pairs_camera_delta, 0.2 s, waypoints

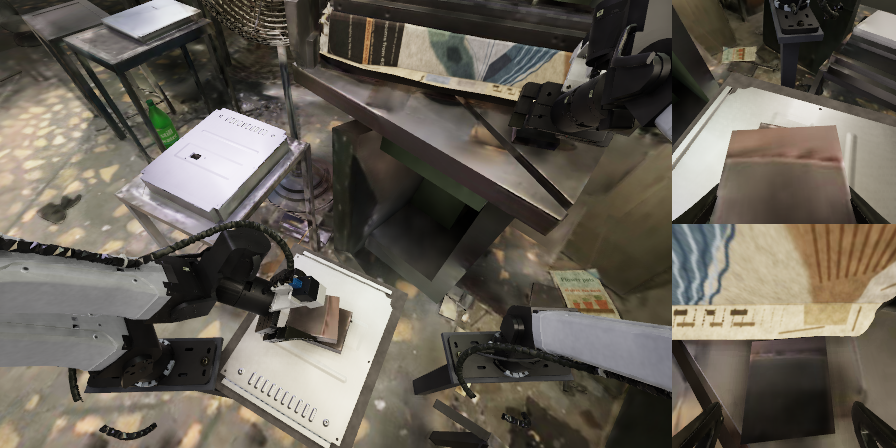R 357 -174 495, 25 -16 95, 94 30 -19, 92. L -40 166 526, 80 43 41, -14 81 -57, 74. Camera 563, 1 -56 -83

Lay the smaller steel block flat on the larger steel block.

R: position x=+0 y=+0 z=+0 grip=+1 | L: position x=-4 y=+8 z=+8 rotation rx=+0.3 ry=+0.0 rz=-0.4 grip=-18
